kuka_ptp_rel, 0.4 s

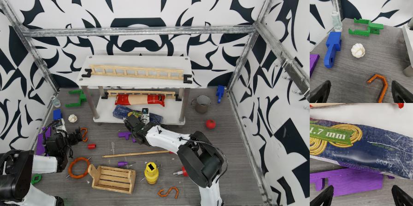R joints 46 110 76 -28 31 42, 372 -39 86, 64 -6 -77, -6 -100 2, 91. L joints 4 90 20 47 -6 -7, 379 357 76, 89 20 -40, 24 -97 6, 93. Camera -110 -83 889, 63 0 -77, -1 -100 -1

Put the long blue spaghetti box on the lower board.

R: PTP_REL {A1 -0.15, A2 -0.33, A3 -0.31, A4 -0.35, A5 0.08, A6 -0.16}
R: GRIP(92.2)
